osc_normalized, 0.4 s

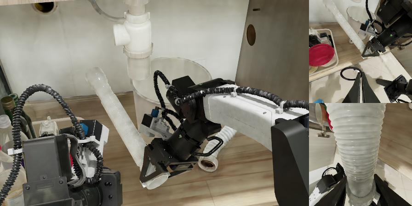R 281 12 171, -6 59 -81, 38 -74 -56, 55. L 203 101 279, 66 -44 -61, -39 -89 22, 4. Camera -162 88 772, 74 -13 -65, -17 -98 0

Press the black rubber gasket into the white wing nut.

[-0.048, 0.197, 0.128, 0.207, 0.338, -0.225, 0.70, -0.004, -0.003, -0.003, 0.006, 0.001, -0.006, 1.00]
